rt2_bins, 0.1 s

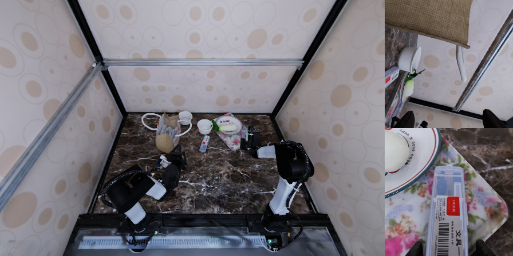R 467 -298 31, 74 -12 -67, -10 -99 7, 54. L 322 122 158, 98 -18 -3, 8 30 95, 66. Camera -132 73 892, 64 -1 -77, -1 -100 1

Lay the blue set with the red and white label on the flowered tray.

0 126 128 132 128 128 128 107 130 145 131 128 128 139 77
